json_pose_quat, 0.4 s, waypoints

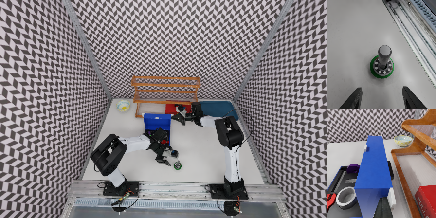R 438 4 121, 10 96 -25, 99 -10 -1, 0. L 153 18 63, -29 -64 -71, -92 39 2, 58. Camera -139 46 908, 64 3 -77, 3 -100 -1
{"right": {"position": [0.438, 0.004, 0.121], "rotation": [0.413, -0.588, -0.527, -0.454], "gripper": 0.000}, "left": {"position": [0.153, 0.018, 0.063], "rotation": [0.321, 0.516, -0.768, 0.202], "gripper": 0.058}}

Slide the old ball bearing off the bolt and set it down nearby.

{"left": {"position": [0.135, -0.019, 0.042], "rotation": [0.317, 0.511, -0.772, 0.206], "gripper": 0.057}}
